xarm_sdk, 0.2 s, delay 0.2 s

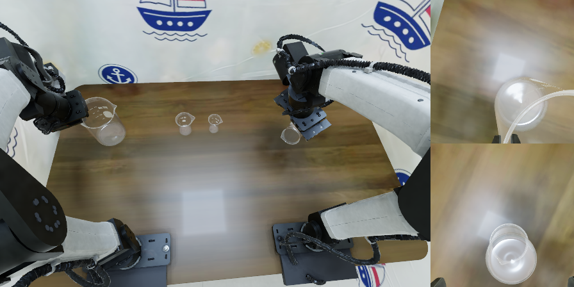R 296 -236 107, 18 -39 -90, -91 -42 -1, 94. L 322 352 114, 36 1 -93, 30 -95 11, 8. Camera -7 50 607, 43 -8 -90, -8 -100 5
right.set_servo_cartesian([296.5, -235.5, 107.2, -179.6, -25.3, -65.4])
right.set_gripper_position(848)
left.set_servo_cartesian([322.1, 351.9, 114.3, 173.6, -20.1, 19.9])
left.set_gripper_position(70)

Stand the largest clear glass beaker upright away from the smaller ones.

right.set_servo_cartesian([296.5, -235.5, 107.2, -179.7, -25.3, -65.1])
right.set_gripper_position(850)
left.set_servo_cartesian([329.7, 352.5, 116.0, 173.9, -20.0, 19.7])
left.set_gripper_position(0)
